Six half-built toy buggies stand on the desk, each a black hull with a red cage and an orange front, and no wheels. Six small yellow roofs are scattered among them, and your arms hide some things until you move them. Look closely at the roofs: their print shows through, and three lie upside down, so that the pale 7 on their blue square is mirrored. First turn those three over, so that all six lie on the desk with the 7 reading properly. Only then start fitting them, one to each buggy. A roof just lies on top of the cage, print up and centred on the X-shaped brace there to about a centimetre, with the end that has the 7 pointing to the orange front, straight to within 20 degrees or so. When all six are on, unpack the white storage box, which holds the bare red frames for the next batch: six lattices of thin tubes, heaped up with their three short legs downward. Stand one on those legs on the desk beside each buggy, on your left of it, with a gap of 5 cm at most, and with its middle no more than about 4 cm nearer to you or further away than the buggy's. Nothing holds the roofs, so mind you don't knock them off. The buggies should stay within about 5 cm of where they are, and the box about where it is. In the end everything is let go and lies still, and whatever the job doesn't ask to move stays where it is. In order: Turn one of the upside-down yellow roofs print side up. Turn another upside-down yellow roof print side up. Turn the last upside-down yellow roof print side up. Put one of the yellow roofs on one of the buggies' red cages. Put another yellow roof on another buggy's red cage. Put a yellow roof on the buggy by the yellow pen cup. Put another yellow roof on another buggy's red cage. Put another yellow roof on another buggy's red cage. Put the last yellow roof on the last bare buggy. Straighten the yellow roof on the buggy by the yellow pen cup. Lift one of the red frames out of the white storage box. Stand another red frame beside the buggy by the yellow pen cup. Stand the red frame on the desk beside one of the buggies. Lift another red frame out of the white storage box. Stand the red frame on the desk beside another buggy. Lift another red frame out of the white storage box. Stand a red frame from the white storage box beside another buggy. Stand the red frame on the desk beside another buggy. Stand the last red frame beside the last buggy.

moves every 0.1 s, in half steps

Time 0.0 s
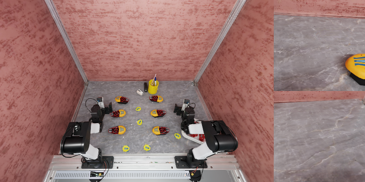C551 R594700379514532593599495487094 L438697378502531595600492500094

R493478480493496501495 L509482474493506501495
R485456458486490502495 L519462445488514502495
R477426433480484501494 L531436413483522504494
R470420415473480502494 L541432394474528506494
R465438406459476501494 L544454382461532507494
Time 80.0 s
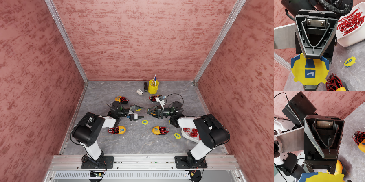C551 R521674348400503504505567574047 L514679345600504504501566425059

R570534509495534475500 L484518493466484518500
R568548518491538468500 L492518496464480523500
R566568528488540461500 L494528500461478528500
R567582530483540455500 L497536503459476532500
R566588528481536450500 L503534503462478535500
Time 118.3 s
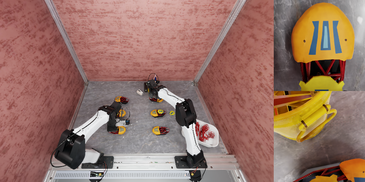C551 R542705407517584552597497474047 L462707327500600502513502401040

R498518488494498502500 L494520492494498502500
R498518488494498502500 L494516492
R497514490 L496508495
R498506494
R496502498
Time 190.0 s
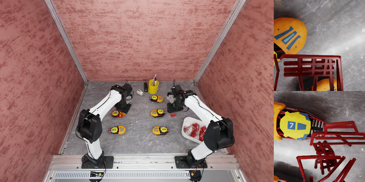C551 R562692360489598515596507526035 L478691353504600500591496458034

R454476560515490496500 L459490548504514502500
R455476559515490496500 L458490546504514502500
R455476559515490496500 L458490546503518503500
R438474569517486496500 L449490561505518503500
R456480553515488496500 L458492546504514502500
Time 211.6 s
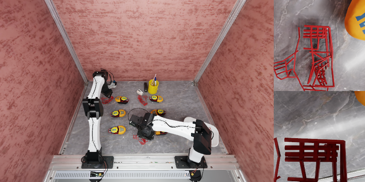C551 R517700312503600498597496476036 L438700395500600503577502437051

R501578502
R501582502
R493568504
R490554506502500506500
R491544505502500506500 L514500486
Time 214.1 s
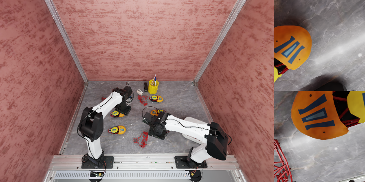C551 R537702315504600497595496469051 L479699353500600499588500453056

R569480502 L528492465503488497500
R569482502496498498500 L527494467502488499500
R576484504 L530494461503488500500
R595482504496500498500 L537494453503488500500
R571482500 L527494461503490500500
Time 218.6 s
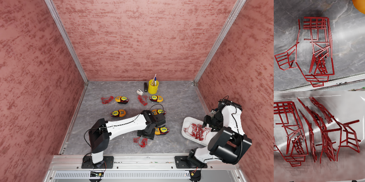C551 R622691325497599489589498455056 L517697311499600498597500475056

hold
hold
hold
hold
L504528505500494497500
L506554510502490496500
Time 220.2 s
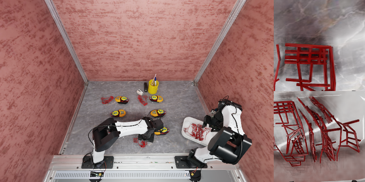C551 R622691325497599489589498455056 L519717313502600500598498481056

L497522503
L497518503
L494514502498498501494
L493512501498498501494
L493512501498498501489
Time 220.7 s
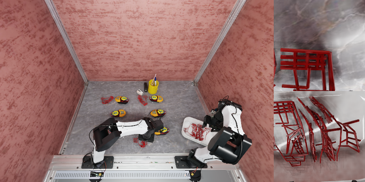C551 R622691325497599489589498455056 L520718313502600500598498481049

L493510501498498501489
L493510501498498501489
L493508501498500501489
L496504501500500500489
L500502500499500498489
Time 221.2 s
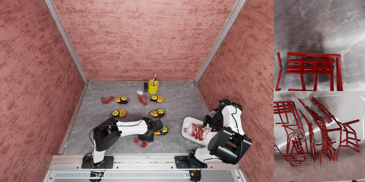C551 R622691325497599489589498455056 L519719313501600500598499482034

L500502500499500498489
L500502500500500500494
L499502498500500500494
R500500503497484500500 L497482500500500500494
R500500506493468498500 L497464500500500500504
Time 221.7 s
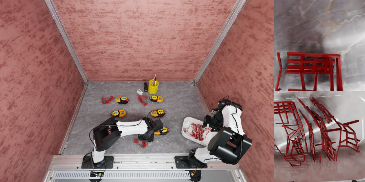C551 R622691325497599489590498456056 L519719313502600500598499482034

R498500507490458498500 L500434500
R497504505487452500500 L500404500500502500500
R496508501484456503500 L506392500
R495510497483458504500 L498382501502510496500
R493508498483458504500 L486380499502514499500
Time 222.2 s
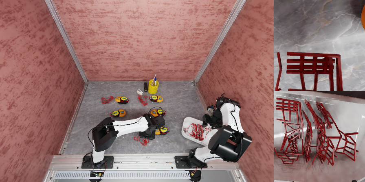C551 R623690328503599487598495479056 L520708314501600500598499481034

R492508496483458504500 L480378498502518499500
R493508498481458503500 L458394509502520499500
R493508495481456503500 L435410519500522500500
R493508495480458504500 L423424523501522502500
R493508495480458504500 L417442526501524502500
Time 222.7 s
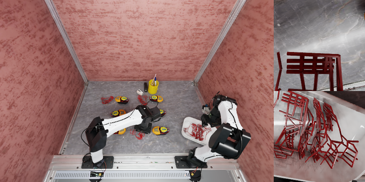C551 R622690329507598483600493502056 L511694319501600500597499474034

R495508497480458504500 L418458524503526500500
R492508496480458504500 L414470525501528502500
R493508495478458505500 L414476528503528500500
R493508495478458505500 L416476531503530497500
R493508495478458505500 L420476529503530497500
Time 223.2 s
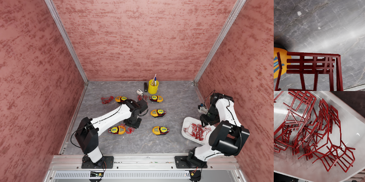C551 R622690331512597479597494525056 L494693327499600498594500465034

R492508494478458505500 L423474533505530496500
R492508494477458507500 L425474532505530496500
R492508494477458507500 L425476532503530497500
R495508494475458505500 L424476531503532497500
R494508492475458505500 L425478529503532497500
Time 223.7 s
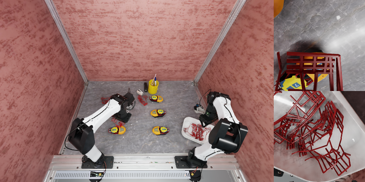C551 R622690332516596476588497547056 L478692336499600498589500455034

R494506492475458505500 L425478526503532497500
R494506492474458506500 L427476528503532497500
R494506492474458506500 L425476529503534497500
R494506492474458506500 L428476529504532499500
R494508492472458508500 L428480532504532499500
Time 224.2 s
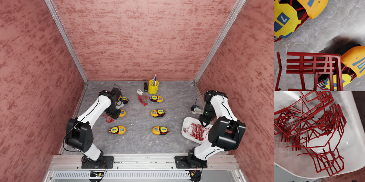C551 R622690333522594473576501565056 L461693342499600498584499446034

R494506492471458506500 L432484537504532499500
R494508492471460506500 L433486541504532499500
R494506490471460506500 L434496546504532499500
R494506490471460506500 L435504547506532498500
R494506490471460506500 L441508548506532498500
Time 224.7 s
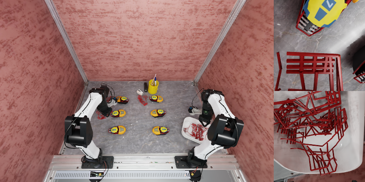C551 R621690335527592471560508580056 L445695348499600495577497436034

R494506490474468506500 L461500541509526498500
R494506487475472505500 L471498540510524499500
R494506487477476504500 L476496536510522499500
R494506487477476504500 L474498535509518498500
R494506487477480504500 L476498533507516499500
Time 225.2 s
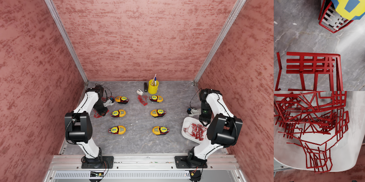C551 R621690336530591470548512587056 L437700352500600495571497429034

R494506487477482504500 L482492531507514499500
R493506485478484505500 L489488530510512499500
R493506485480484504500 L490488529510510499500
R493508485480486504500 L491488526508510501500
R493508485480486504500 L489490525507508499500
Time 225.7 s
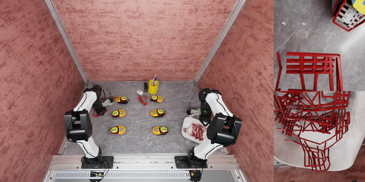C551 R621690336532590470543515589056 L434702354499600496567497426034

R493508485480488504500 L489490525507508499500
R493508485481490503500 L492486522507506499500
R493506485481490503500 L500482521507506499500
R491506484481492503500 L503482519507506499500
R494506484484494503500 L503480519507504499500
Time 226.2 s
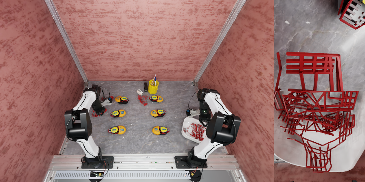C551 R621691335532589467539519590056 L432703355499600496566497425034

R498502488491496502500 L504482517507504499500
R499500493 L504482517507504499500
R499500496 L503484513504504499500
L505490506
L506496500
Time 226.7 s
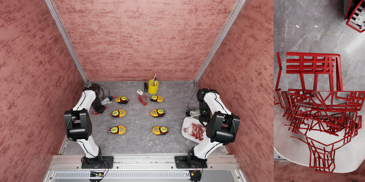C551 R620691334532588464538523590056 L432700358499600500565501424034

L506500495
L506502495
L505500496
hold
hold
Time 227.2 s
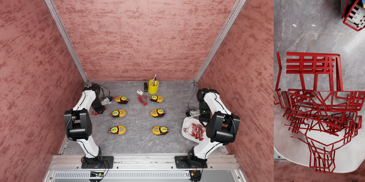C551 R620691334532588464538523590056 L432700357500600499565499424034

hold
hold
hold
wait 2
R506516492502492496500 L500530500
R511532483503482495500 L499558498
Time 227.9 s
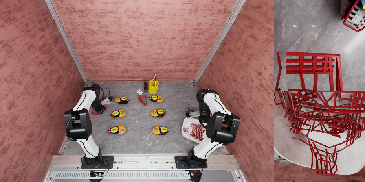C551 R620693332533587463536525590056 L432701357500600499565499424034

R516540481505476493500 L500578497
R522536495511474491500 L500584497
R523530509512482490500 L500568506
R524528513512488492500 L498554510507498502500
R523522515510494494500 L498542510507498502500
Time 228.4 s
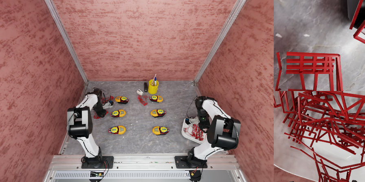C551 R622700327539586466526525593056 L432713356500600497565498424034

R520518512509496495500 L498538507
R519514510509498495500 L497534503
R519512507507500496500 L499530498
R518510506507500496500 L499524496
R515506506507500496500 L499518496
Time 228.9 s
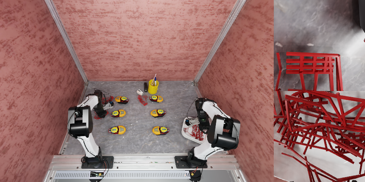C551 R624704327540586468525523594056 L432717357500600499565500424034

R512504505506500498500 L499514496500500500518
R511500507506500498500 L499514493500500500518
R510500505 L501514492497500500512
R510498505 L501510492
R510498505 L500504497
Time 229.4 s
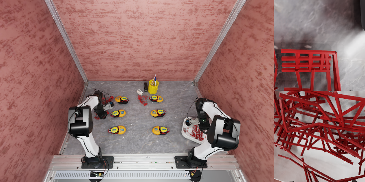C551 R624704328540586469524523594056 L432719356500600499565499424051

R507498505
R505498503504502499494
R503498503502500499494
R501498502502500499489
R500500500500500500489
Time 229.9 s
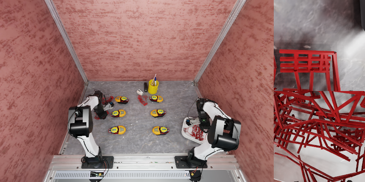C551 R625704328541586470525521595047 L432719356500600499565499424051

R500500500500500500489
R500500500500500500489
R500500500500500500489
R500500500500500500489
R500500500500500500494
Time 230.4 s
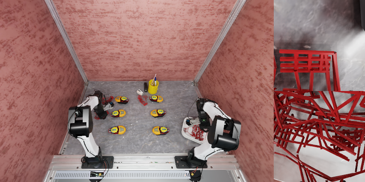C551 R625704328541586471525520595036 L432719356500600499565499424051

R500500500500500500494
R500494500500500500494 L500478500
R500486500500500500504 L500458500
R500478500 L498428501
R500472500 L498402507
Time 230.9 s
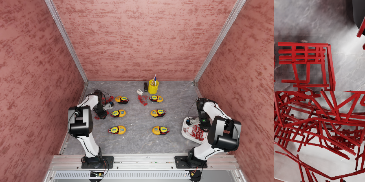C551 R625703328541586471525520595036 L432716356500600496565497424051

R500468500 L500392506506500500500
R500466500 L512390492
R499464498 L524392479503498500500
R499464496 L532394473
R499462496 L550416463501494502500
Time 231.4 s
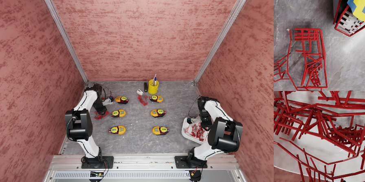C551 R625699329541587472525519595036 L435701356500600498565499424051

R499460496 L563438454503494500500
R499458496 L574458445500492500500
R499468496 L549472456500492500500
R499464493 L548482457500490500506
R499458493 L553486458503488500506
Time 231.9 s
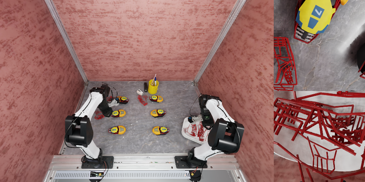C551 R625693329541587472525519595036 L448694348500600497565498424055

R499450496 L563486454503490500500
R499458496 L554482465506492500500
R498458491499500498500 L542482472506490500500
R499460490499500498500 L532486476506488500500
R499460493503502497500 L530486477504490499500
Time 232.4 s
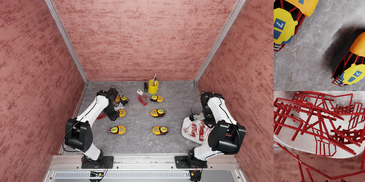C551 R625687329542587472525518595036 L458694342499600497566498425056

R499462496 L529486478504492499500
R499468496503502497500 L523484483506492500500
R499472496 L518486484506492500500
R499476496 L514486486504494499500
R500476497502502496500 L511486488504494499500
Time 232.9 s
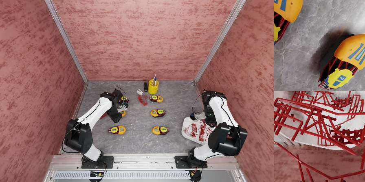C551 R625682329543587474525516595036 L464694339499600497567498426056

R499476498 L511484488504494499500
R499476498505502496500 L512484487504496499500
R499480498 L509486489
R499484498 L504486492
R500486500 L498486494
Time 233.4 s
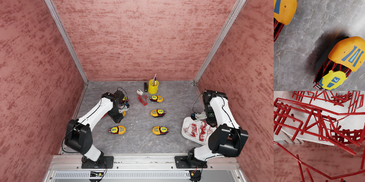C551 R626680328544587475525515596036 L466694338499600497568498427056

R498488501 L498486494
R498488501 L498486494
R498490501 L498486494
R500492500 L499488496
L499492498
